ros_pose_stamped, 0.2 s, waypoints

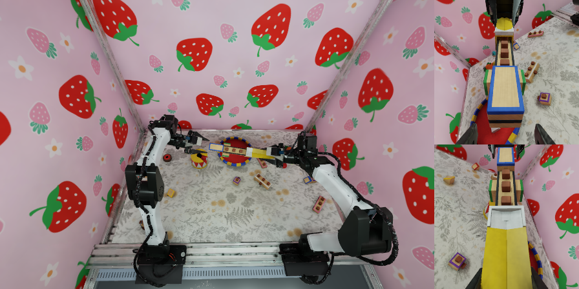R 347 -133 269, 36 87 -34, 85 -16 50, 38. L 386 120 279, -2 -95 -31, -86 18 -48, 52. Camera -114 86 904, 63 -2 -78, -2 -100 2
right_pose: {position: {x: 0.3466, y: -0.1326, z: 0.2690}, orientation: {x: -0.528, y: -0.624, z: -0.549, w: 0.173}}
right_gripper: {position: 0.0378}
left_pose: {position: {x: 0.3862, y: 0.1201, z: 0.2786}, orientation: {x: 0.393, y: -0.707, z: 0.507, w: 0.297}}
left_gripper: {position: 0.0518}

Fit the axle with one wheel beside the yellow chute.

right_gripper: {position: 0.0000}
left_pose: {position: {x: 0.3840, y: 0.1234, z: 0.2795}, orientation: {x: 0.410, y: -0.703, z: 0.497, w: 0.300}}
left_gripper: {position: 0.0526}
